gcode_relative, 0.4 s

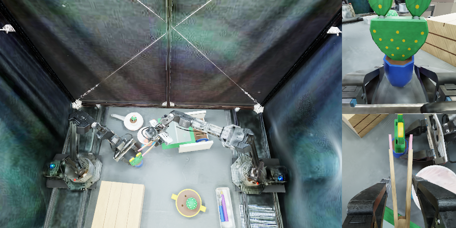R 123 79 156, -43 50 -75, 75 66 2, 31. L 57 166 30, -64 -74 -20, -76 65 -1, 52. Camera -210 -10 1220, 43 -1 -90, 2 -100 2

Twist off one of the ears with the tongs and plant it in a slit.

T1 G91 G1 X-4.9 Y6.9 Z0.1 A0.0 B0.0 C0.0 S27.4
T2 G91 G1 X0.0 Y0.0 Z0.0 A0.0 B0.0 C0.0 S40.3
